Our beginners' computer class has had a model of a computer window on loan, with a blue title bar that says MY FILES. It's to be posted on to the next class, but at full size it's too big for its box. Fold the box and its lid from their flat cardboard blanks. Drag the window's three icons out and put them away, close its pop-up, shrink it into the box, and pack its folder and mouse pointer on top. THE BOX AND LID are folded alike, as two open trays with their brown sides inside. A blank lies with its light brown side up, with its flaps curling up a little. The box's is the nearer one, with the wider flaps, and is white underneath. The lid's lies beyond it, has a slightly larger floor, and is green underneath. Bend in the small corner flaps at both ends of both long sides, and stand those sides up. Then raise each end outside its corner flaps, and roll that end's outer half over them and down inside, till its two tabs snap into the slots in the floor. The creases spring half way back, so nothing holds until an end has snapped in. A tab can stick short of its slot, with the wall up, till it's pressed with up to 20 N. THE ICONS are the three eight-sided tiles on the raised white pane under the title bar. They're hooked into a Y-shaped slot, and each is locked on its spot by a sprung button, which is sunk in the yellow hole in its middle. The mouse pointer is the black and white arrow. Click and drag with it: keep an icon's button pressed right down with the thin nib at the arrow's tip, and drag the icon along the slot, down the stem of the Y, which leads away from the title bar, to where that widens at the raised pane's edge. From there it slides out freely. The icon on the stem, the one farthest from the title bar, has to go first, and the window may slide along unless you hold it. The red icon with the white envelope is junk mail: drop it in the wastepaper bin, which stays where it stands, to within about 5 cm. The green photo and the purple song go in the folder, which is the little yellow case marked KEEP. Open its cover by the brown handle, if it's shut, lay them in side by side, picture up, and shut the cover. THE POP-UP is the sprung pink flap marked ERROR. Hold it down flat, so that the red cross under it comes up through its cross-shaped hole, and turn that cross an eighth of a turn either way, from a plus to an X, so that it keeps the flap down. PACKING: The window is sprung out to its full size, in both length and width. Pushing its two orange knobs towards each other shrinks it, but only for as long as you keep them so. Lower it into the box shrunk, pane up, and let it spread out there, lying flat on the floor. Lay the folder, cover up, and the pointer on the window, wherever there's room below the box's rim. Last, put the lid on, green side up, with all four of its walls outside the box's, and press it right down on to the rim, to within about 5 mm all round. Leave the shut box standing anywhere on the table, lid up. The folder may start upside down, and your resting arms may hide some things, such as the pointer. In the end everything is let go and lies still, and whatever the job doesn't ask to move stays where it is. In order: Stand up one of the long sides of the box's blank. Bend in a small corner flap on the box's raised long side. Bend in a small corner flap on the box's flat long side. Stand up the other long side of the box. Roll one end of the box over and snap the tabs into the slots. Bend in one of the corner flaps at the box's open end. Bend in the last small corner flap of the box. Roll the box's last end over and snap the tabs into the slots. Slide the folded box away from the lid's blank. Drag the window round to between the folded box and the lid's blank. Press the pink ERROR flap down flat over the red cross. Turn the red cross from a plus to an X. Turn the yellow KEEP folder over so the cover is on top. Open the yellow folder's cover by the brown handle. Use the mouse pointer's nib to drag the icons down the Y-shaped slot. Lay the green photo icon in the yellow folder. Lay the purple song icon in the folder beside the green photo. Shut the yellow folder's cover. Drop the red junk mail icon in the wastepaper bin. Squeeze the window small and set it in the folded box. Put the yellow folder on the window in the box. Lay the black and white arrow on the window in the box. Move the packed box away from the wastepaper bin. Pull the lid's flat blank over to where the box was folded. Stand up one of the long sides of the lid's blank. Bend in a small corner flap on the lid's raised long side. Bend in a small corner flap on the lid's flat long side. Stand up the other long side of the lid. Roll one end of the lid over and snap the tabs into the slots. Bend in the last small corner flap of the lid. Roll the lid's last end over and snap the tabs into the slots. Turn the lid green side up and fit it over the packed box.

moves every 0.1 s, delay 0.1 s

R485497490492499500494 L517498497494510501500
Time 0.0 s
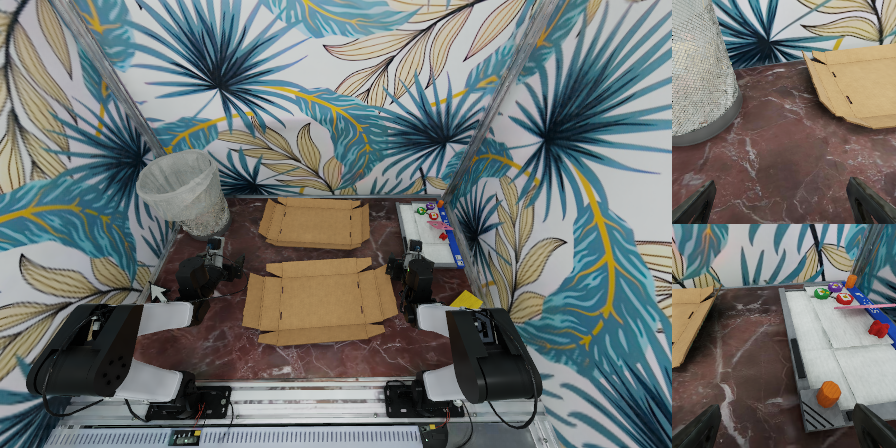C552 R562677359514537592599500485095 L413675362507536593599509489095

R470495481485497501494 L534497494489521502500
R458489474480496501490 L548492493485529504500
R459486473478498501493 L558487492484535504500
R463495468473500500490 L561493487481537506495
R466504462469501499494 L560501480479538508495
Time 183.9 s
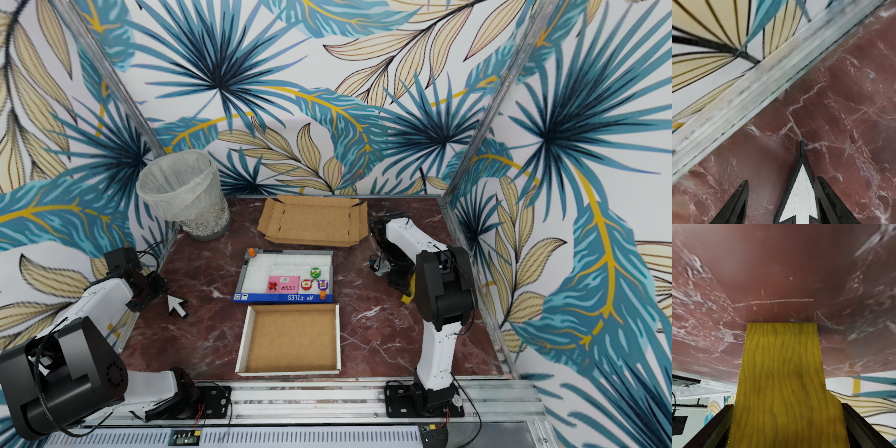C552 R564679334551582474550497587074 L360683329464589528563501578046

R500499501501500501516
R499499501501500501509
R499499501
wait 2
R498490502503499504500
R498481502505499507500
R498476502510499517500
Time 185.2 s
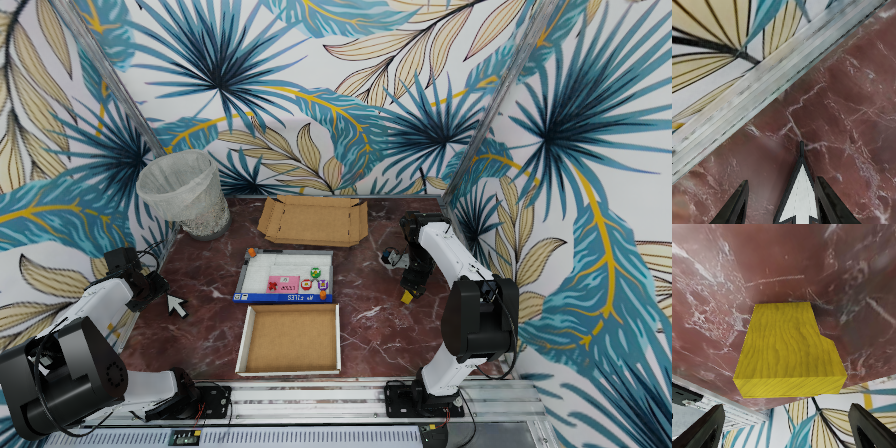C552 R569672331522597489555497584089 L360683329464589529563501578046

R484489516530492547500
R482488518532491547500
R480489520534491547500
R479488521536491546500
R479486521537492546500
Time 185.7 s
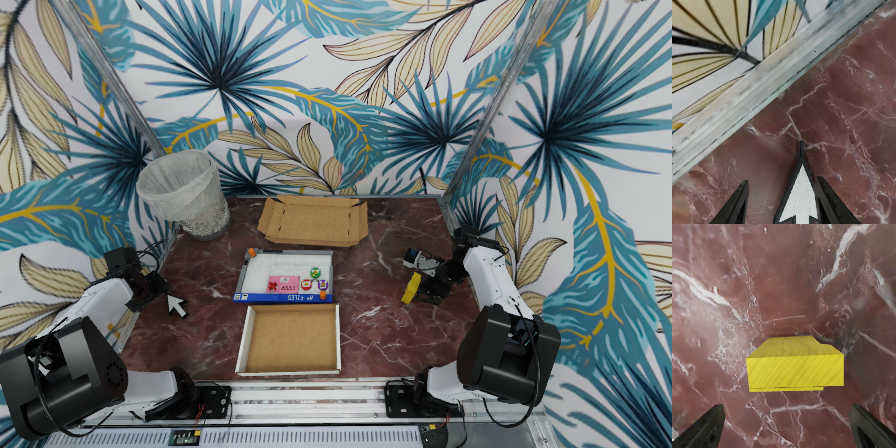C552 R569674330469594515557506582089 L360683329464589529563501578046

R481483521539492546500
R483482521539494546500
R486484518538495546500
R488483515531496534500
R492479514525498521500
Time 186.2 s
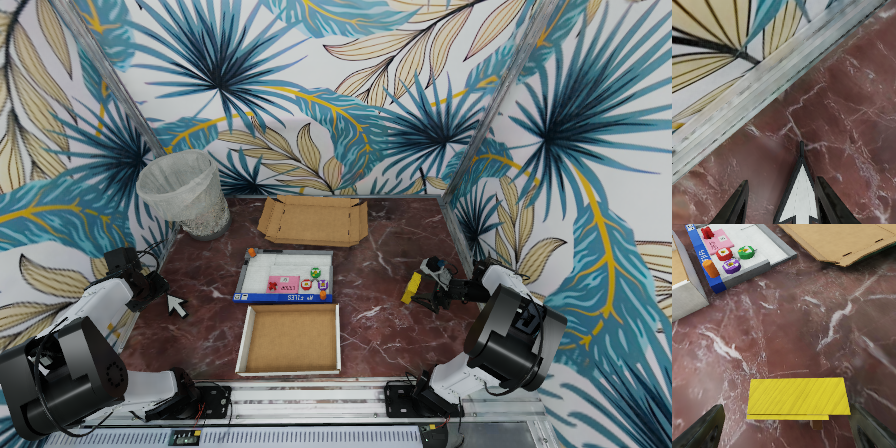C552 R565677332426556538552510585089 L360683329464589529563501578046

R494476511518500510500
R495479508513501507500
R497484506509501505500
R497486505508501504500
R498487505507501504500
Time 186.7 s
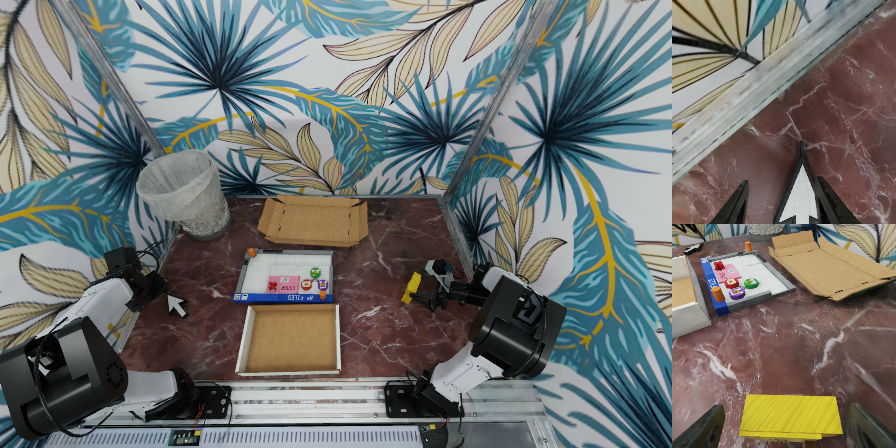C552 R563674334421543543550504587089 L360683329464589529563501578046

R498487505506501504500
R498487505506501504500
R498487504506501504500
R498487504506501503500
R498487504506501503500
R498487504506501504500
R498487504506501504500
R498487504506501504500
R498488504505501504500
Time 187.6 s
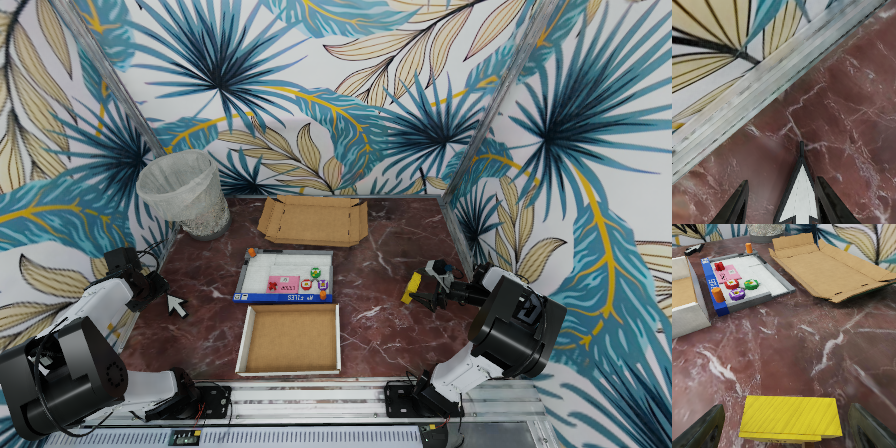C552 R563674334421542544549503587089 L360683329464589529563501578046

R498488504505501504500
R499489504505501503500
R499490504504501502500
R499490504504501502500
R499490503504501502500
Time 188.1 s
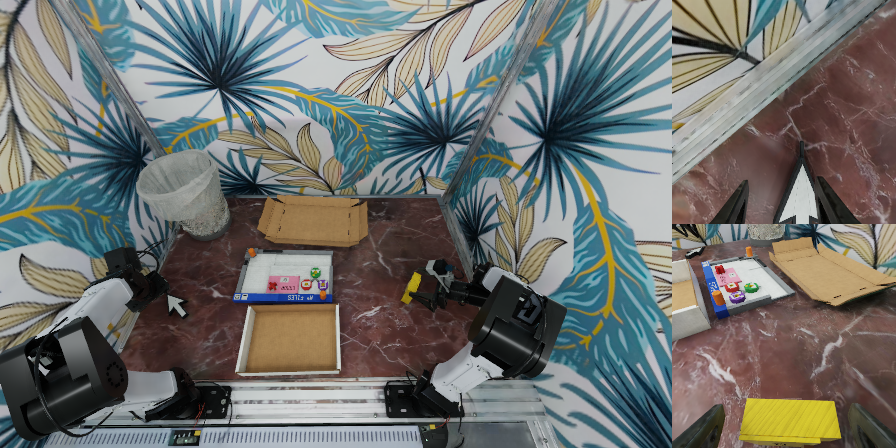C552 R563673335420541544549503587089 L360683329464589529563501578046

R499491504504501502500
R499490504504501502500
R499490503504501502500
R500490503504501502500
R499490504504501502500
R499490504504501502500
R499490504504501502500
R499490504504501502500
R499490504504501502500
R500490504504501502500
R500491504504501502500
R499490504504501502500
R499490504504501502500
R499491503504501502500
R499490504504501502500
R499490504504501502500
R499490504504501502500
R500490504504501502500
R500490504504501502500
R500491503504501502500
R500492503503501501500
R500492503503500501500
R500493502503500501500
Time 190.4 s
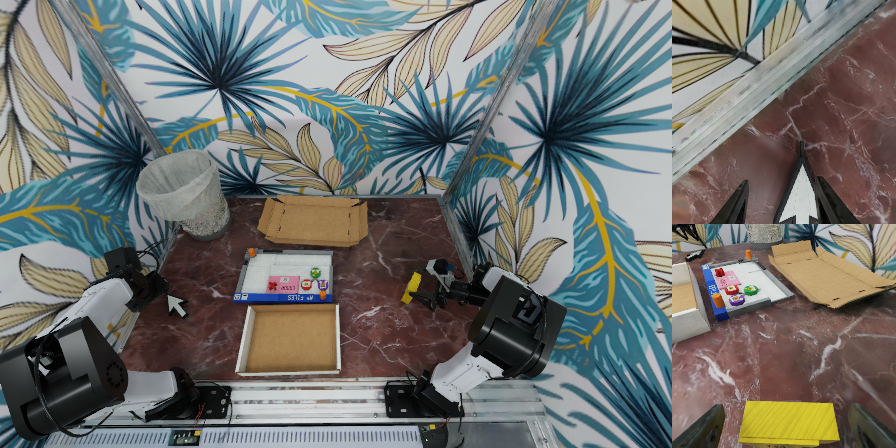C552 R562673335420540545550503587090 L360683329464589529563501578046

R501500502503501501500
R501506503503502501500
R502509503503502501500
R502511503503502501500
R503510504502502501500
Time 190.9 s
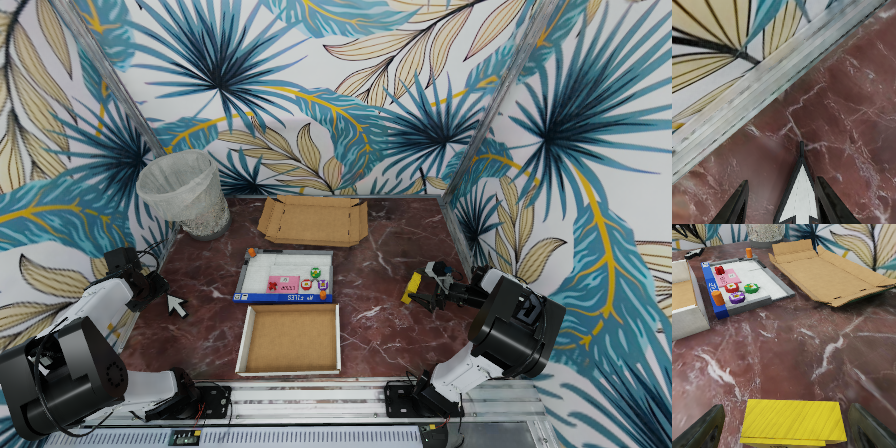C552 R562675334420539545550501587090 L360683329464589529563501578046

R503511504501502502500
R503510504501502502500
R503510504501502502500
R503510503501502502500
R503510503501502502500
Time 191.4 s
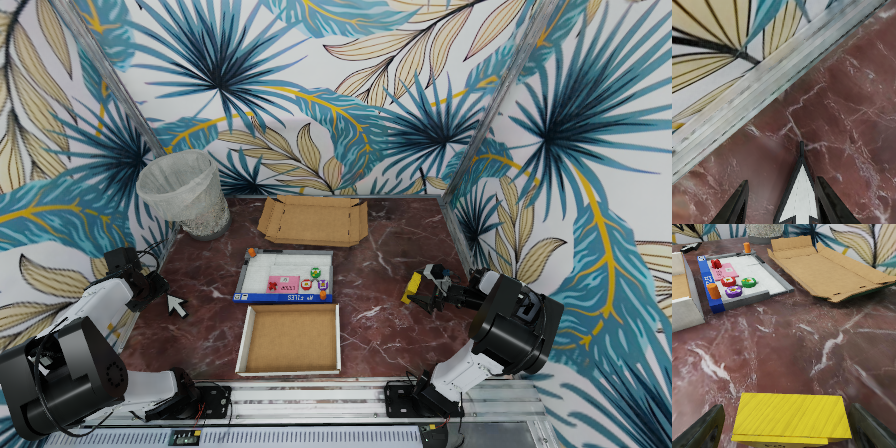C552 R562678335420540546550500587090 L360683329464589529563501578046

R502508503500502503500
R502505503500502503500
R502503503500502503500
R501502503500502503500
R501502502500502503500
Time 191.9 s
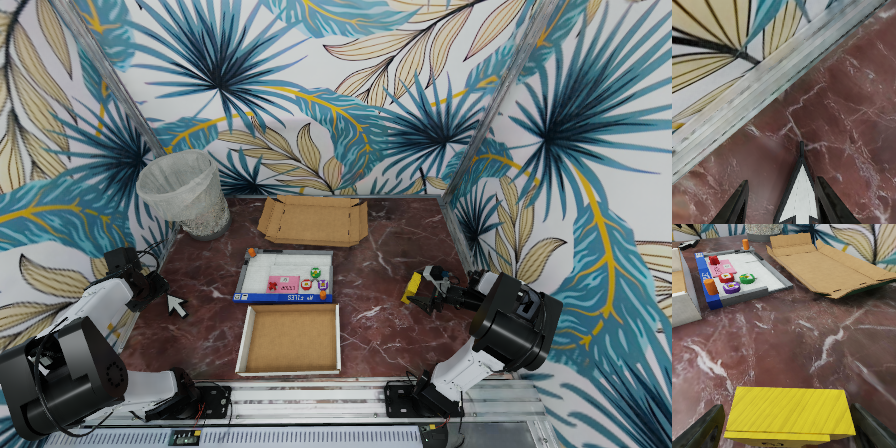C552 R563680335421540546550499586090 L360683329464589529563501578046

R501502502
R501501502
R501501502
R501501502
R501501502
R501501502
R501501502
R501501502
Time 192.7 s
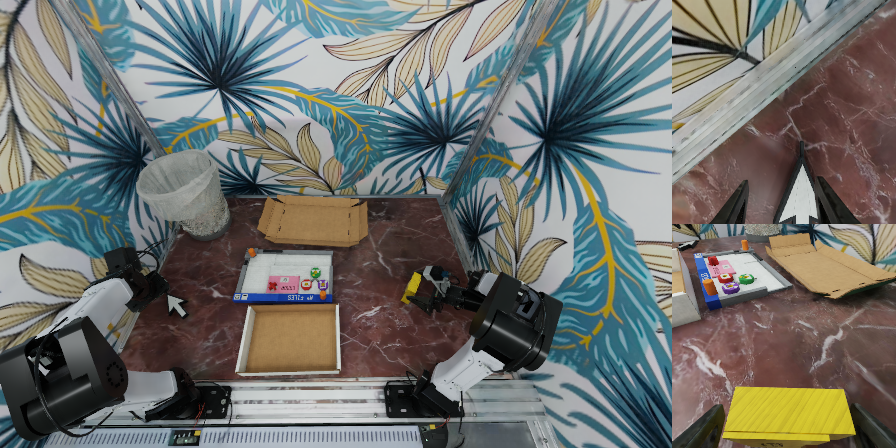C552 R563680335421539547551500586090 L360683329464589529563501578046

hold
hold
hold
R501500500500500500494
R501500500500500500494
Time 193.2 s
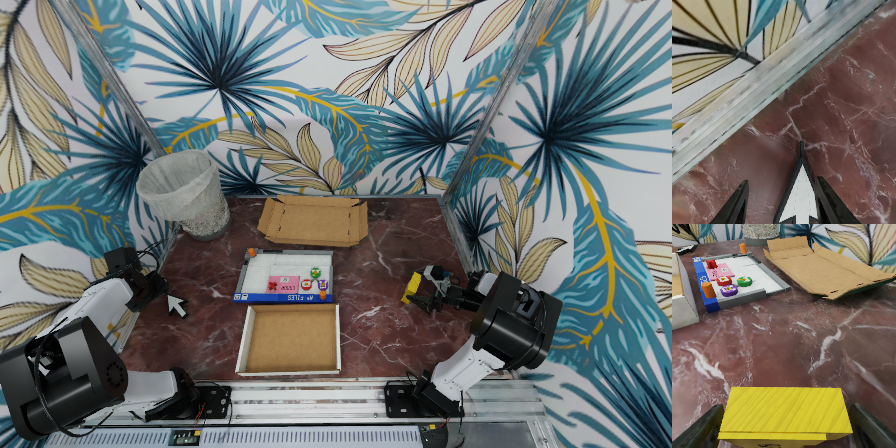C552 R563680335421538548552501586089 L360683329464589529563501578046

R500500500500500500488
R500500500500499500489
R500500500500499500493
hold
hold
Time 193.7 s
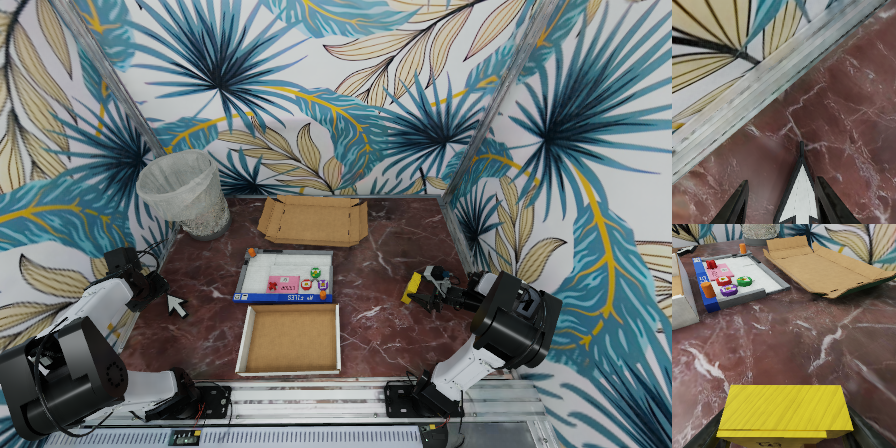C552 R563681335420538548552502586074 L360683329464589529563501578046

R500498500
R500498501
R501498501501500499494
R501498501501500499494
R501498501501500499488
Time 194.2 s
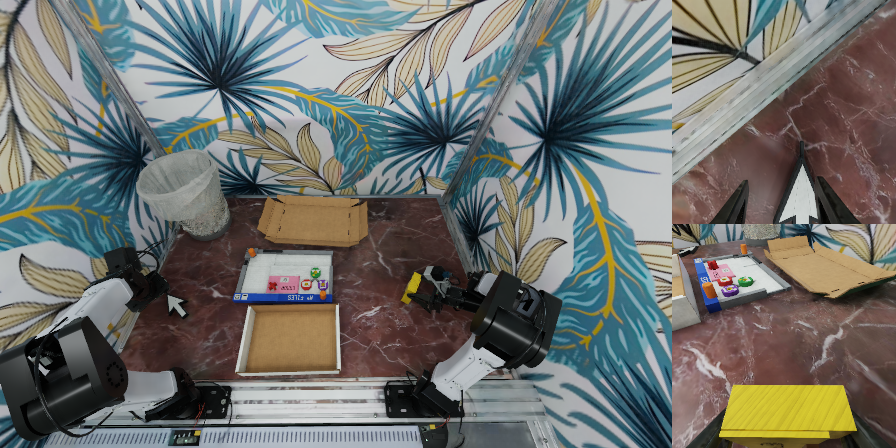C552 R563681335420537547552502586070 L360683329464589529563501578046

R501498501501500499488
R501498501501500499494
R501498501501500499494
R501498501501500499494
R501498501501500499504
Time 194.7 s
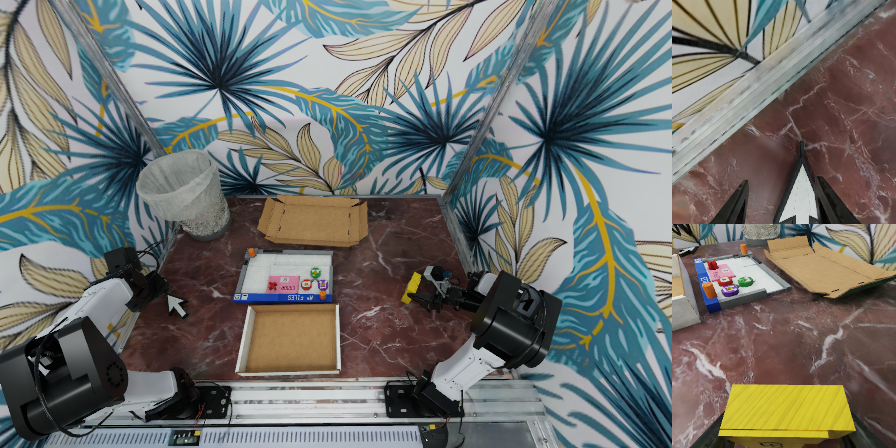C552 R563681335420537547552502586068 L360683329464589529563501578046

R501498501
R501499501
R501499501
R501499501
R501499501
R501498501
R501499501
R501487501
R501475501
R500469503499500496500
R500469503497500494500
R498486506488502487500
R496504510479504480500
R496512511474506473500
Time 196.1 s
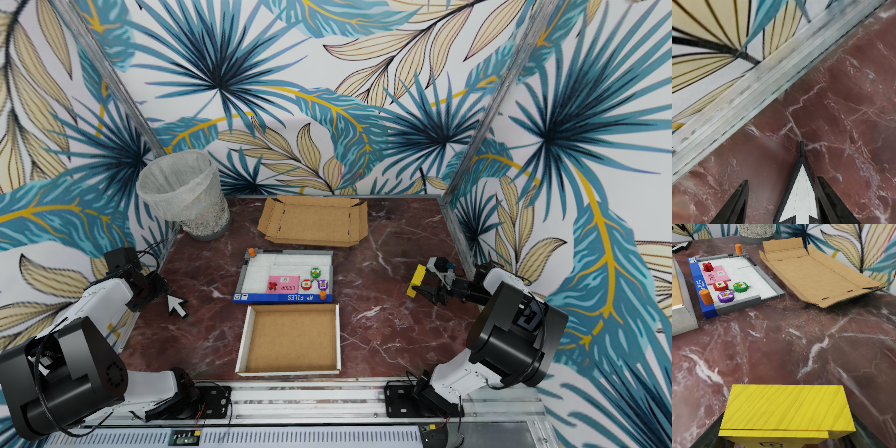C552 R564672337424545547552498585068 L360683329464589529563501578046

R502513514473508469500
R510510514474510466500
R513508512474511465500
R513507508474512464500
R512507504473512464500
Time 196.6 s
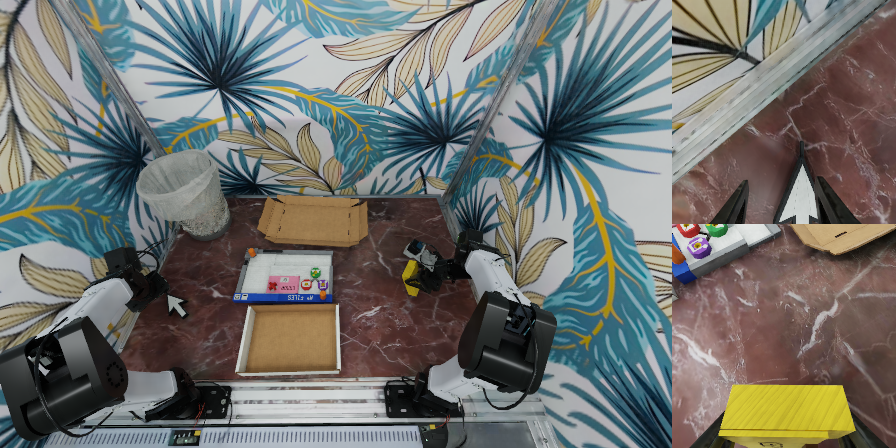C552 R561673342449580530555504583068 L360683329464589529563501578046

R513510502472512464500
R514512501471512464500
R515521498473511465500
R516528496475510467500
R516533494477509468500
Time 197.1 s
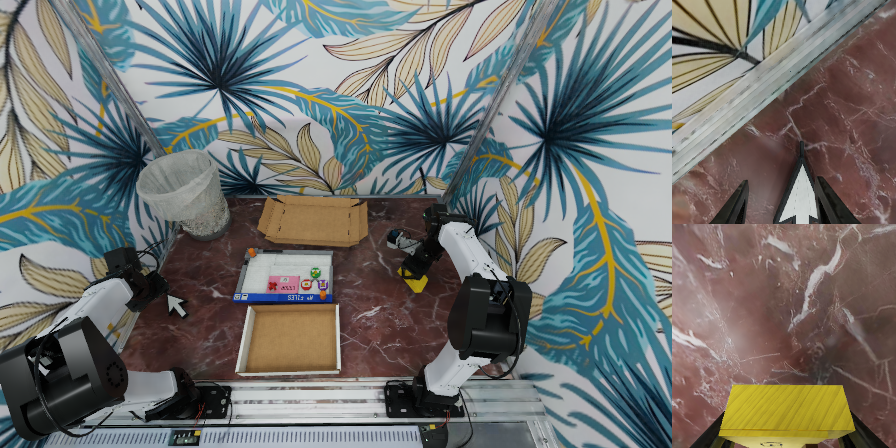C552 R561675345485599505563505577068 L360683329464589529563501578046

R516533495479508468500
R515530498481507468500
R513527500482506468500
R512517500487505476500
R512508497492503483500
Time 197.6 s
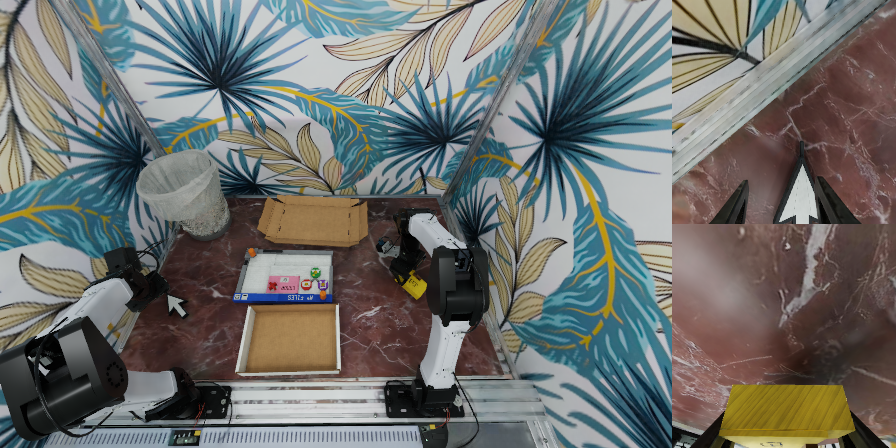C552 R563687344516597479570504571068 L360683329464589529563501578046

R512499495496501488500
R510496496498500491500
R508497498498499493500
R507498499499499494500
R506498499499499494500
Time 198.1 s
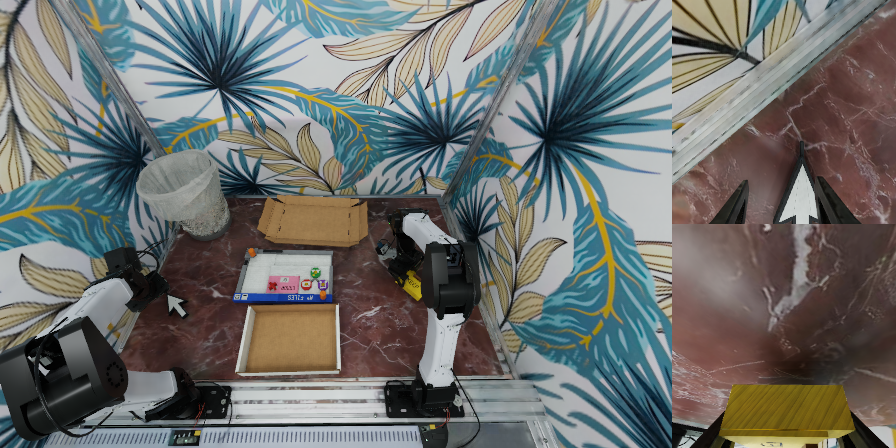C552 R564689344522594475572502569068 L360683329464589529563501578046

R506498499499499494500
R506498499499499494500
R506498499499498494500
R506498499499498494500
R505498499499498495500
R504498499499499496500
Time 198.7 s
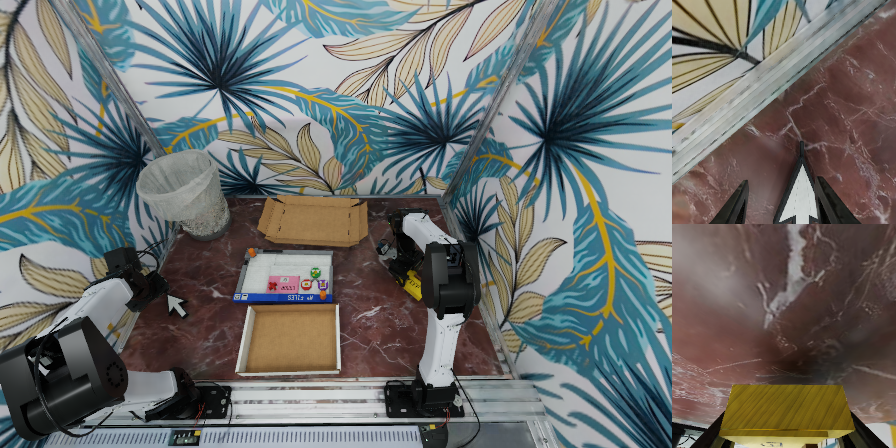C552 R565688344523594475572501569068 L360683329464589529563501578046

R503499499499499496500
R503499499499499496500
R503499499499499496500
R503499499498498496500
R503499499498498496500
R503499499499498497500
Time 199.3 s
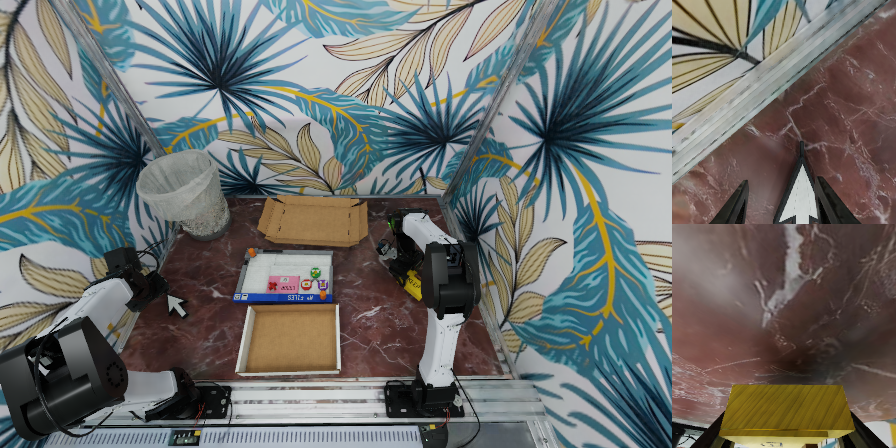C552 R565688343524594474573500569068 L360683329464589529563501578046

R502499499499498497500
R502499499499498497500
R502500499499498497500
R502500499499498497500
R502500499499498497500
R502499499499498497500
R502500499499498497500
R502500499499498497500
R502500499499499497500
R501500499499499497500
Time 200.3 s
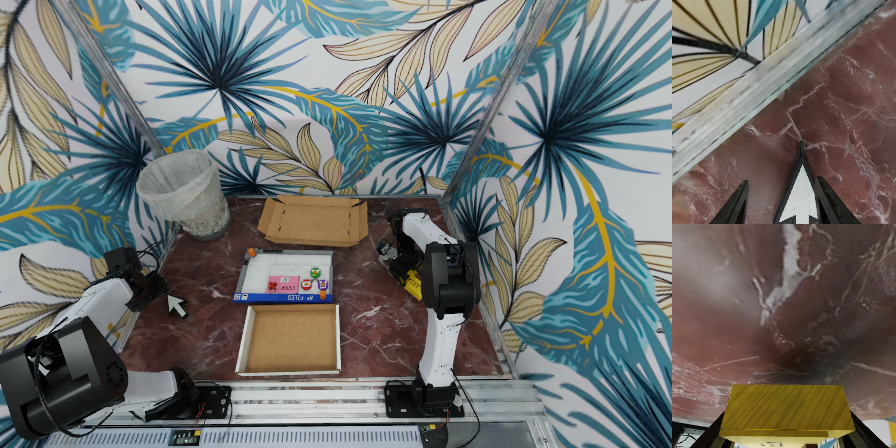C552 R565688343525593475572500569068 L360683329464589529563501578046

R501500499499499498500
R501500499499499498500
R501500499499499498500
R501500499499499498500
R501500499499498498500
R501505499500498499500
R500509498502498500500
R500512498503498501500
R500513498503498502500
R500509502504498502500
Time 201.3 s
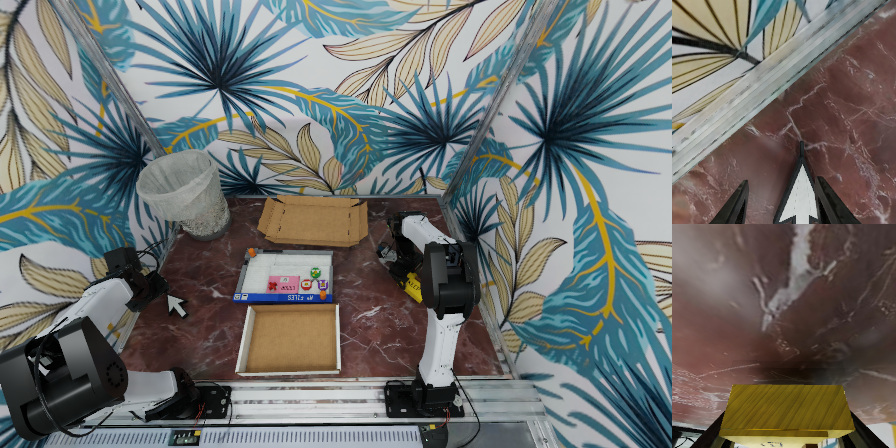C552 R566691342526593474572500569068 L360683329464589529563501578046

R500507505505499502500
R500507504504499502500
R500505503503499501500
R499503502
R500502501
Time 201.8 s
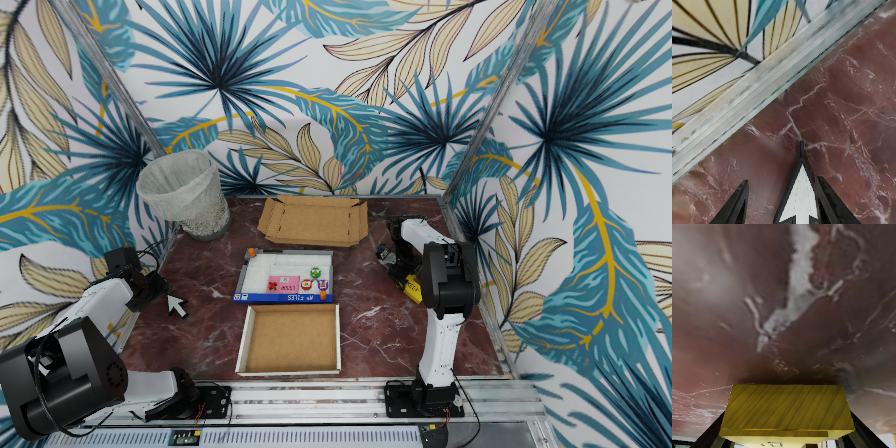C552 R566694343525594476572498570068 L360683329464589529563501578046

R500502501
R500502501
R500502501
R500502501
hold
R500502501
R500502502
R500502502
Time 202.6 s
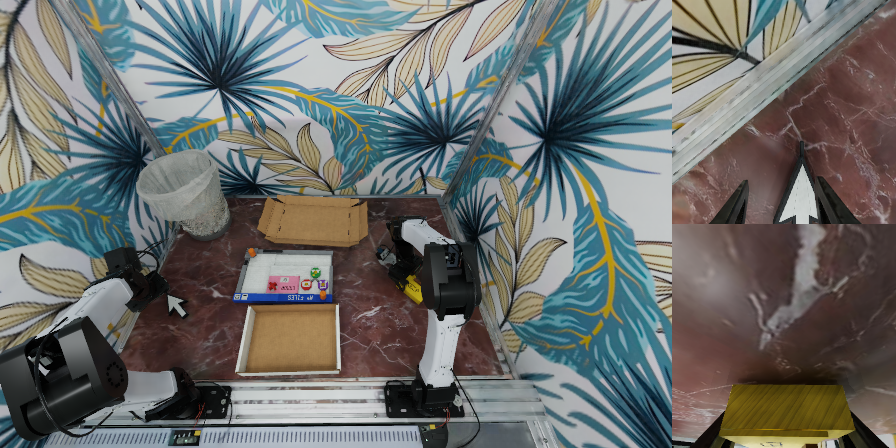C552 R566694342525594477571498570068 L360683329464589529563501578046

R500502502
R499502502
R499502502
R499502502
R500502502
R500502502
R500502502
R499502502
R499502502
R499502502
R500502502
R500501502
R500501502501500501514
R499501502
hold
R500498499499500500491
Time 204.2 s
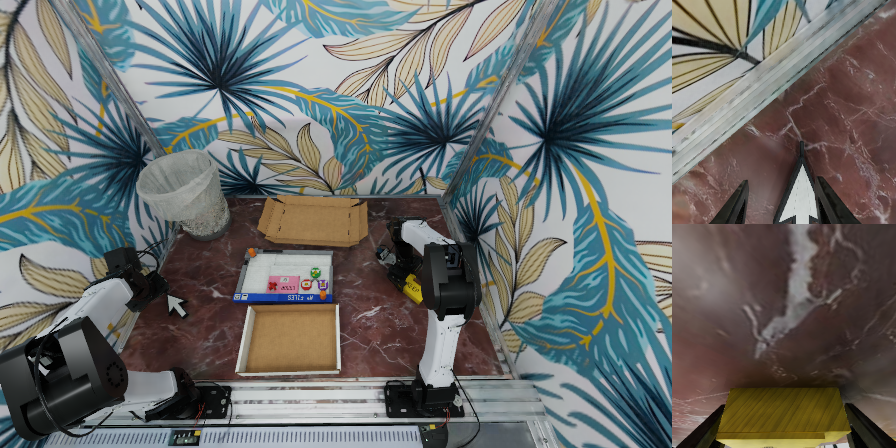C552 R565695343525594479571497571081 L360683329464589529563501578046

R500498497498500500494
R500498496498500500495
R500498496
R501498496
R501497496
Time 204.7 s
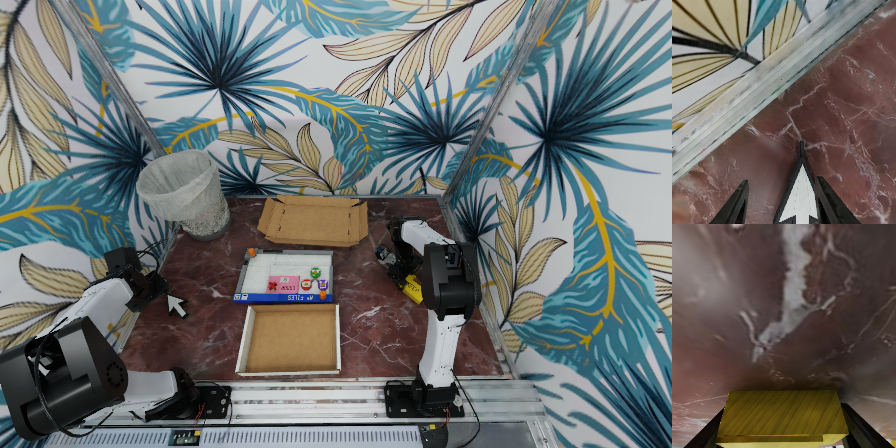C552 R565695344525595480571496571073 L360683329464589529563501578046

R500497496498500500515
R500497496498500500515
R500497496498500500509
R500497496
R500497496
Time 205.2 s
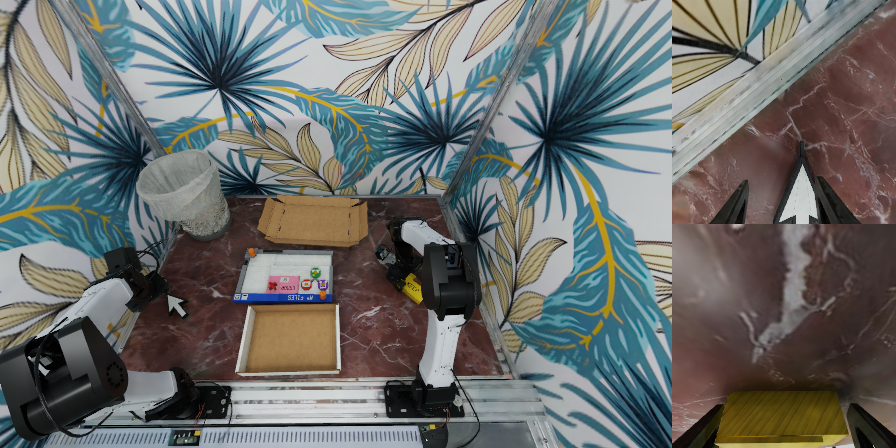C552 R565695344525595480571496571088 L360683329464589529563501578046

R500497496
R501486496
R500475497
R501467499499503500500
R502460502501506500500
R506464500501521500494
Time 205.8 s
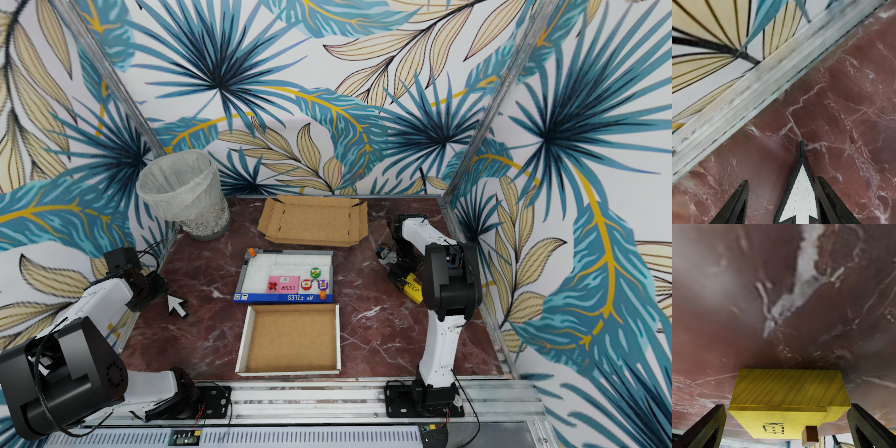C552 R565690343525594477571499571088 L360683329464589529563501578046

R510470496500535500494
R513475493499545500492
R512480492497550500495
R509484491495551500492
R507488491494552501494
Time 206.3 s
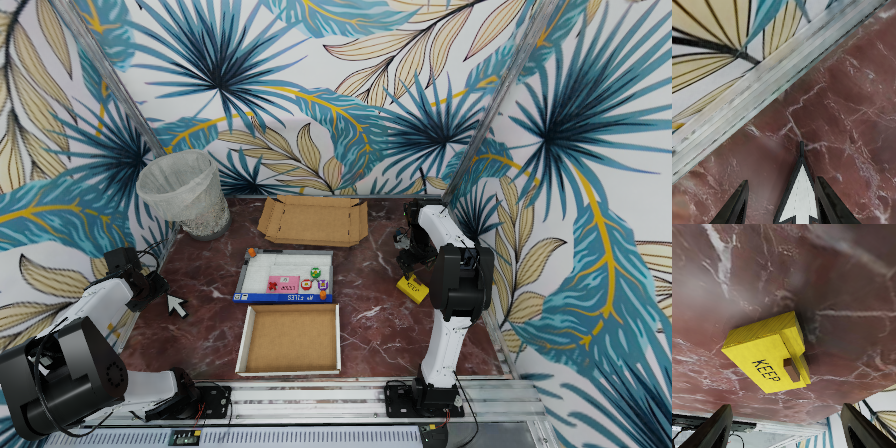C552 R570678343514595472593497536077 L360683329464589529563501578046

R504494492493553502490
R502498493493553502493
R498504496494553502488
R495509497494553503492
R493512499494554503488
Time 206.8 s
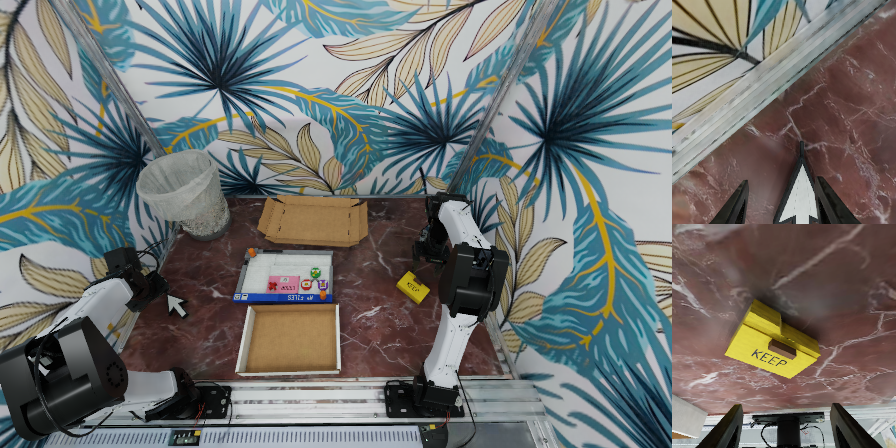C552 R573675340493595468597499475061 L360683329464589529563501578046

R493515500494554503491
R495512503497540502495
R496507506499525501500
R497501508501513500500
R498499507502507500500
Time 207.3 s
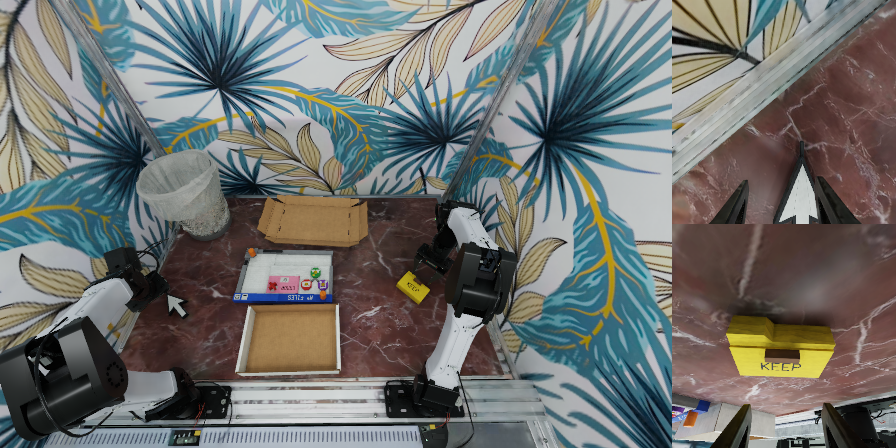C552 R570679339475592469574498433051 L360683329464589529563501578046

R499499505502505499500
R500499505502504499500
R500499504502503499500
R500499503
R500499503
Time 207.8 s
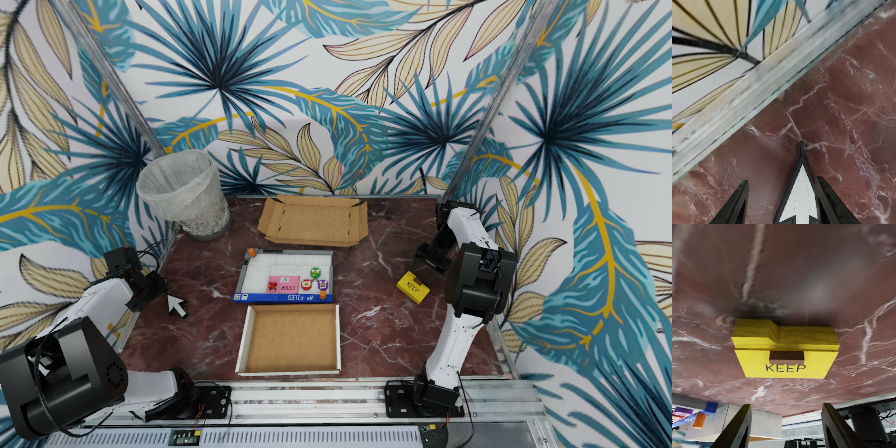C552 R570679339474592471572498430051 L360683329464589529563501578046

R500499503
R500498502
R500498502
R500498502
R500498502
R500498502
R500498502
R500498502
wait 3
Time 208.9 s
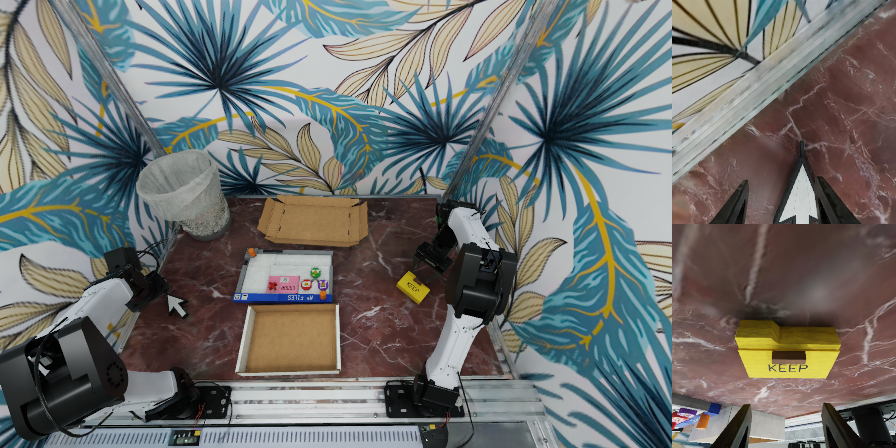C552 R570678340474593472570499429051 L360683329464589529563501578046

hold
R501508500
R501515499
R501517498
R502516500
R503514502
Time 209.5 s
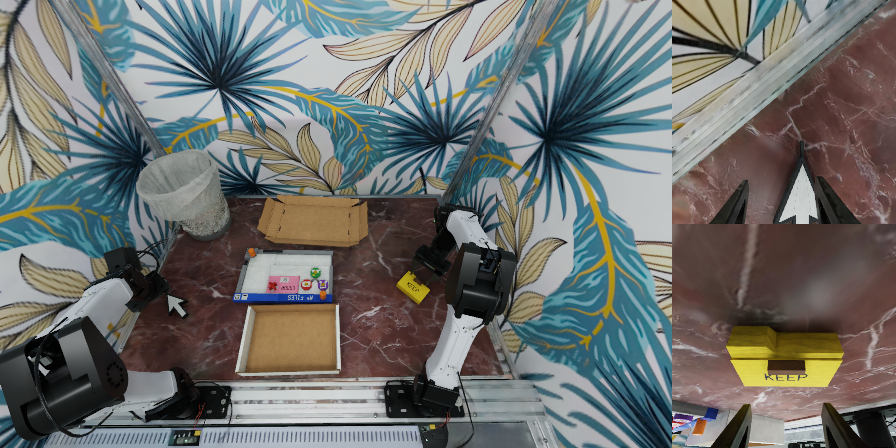C552 R570682339474592472570498429051 L360683329464589529563501578046

R503513502
R503512501
R503512501
R502513501
R502514500
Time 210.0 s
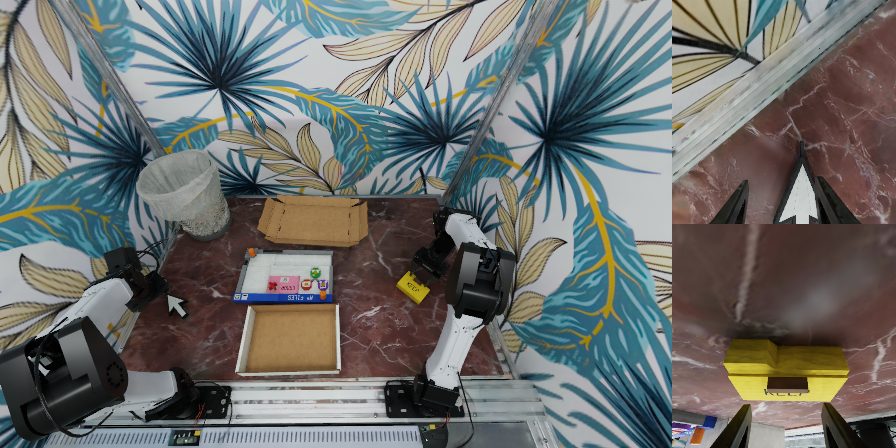C552 R570685339474593473570499429051 L360683329464589529563501578046

R502513499
R502510499
R502508499
R502507499
R502507498
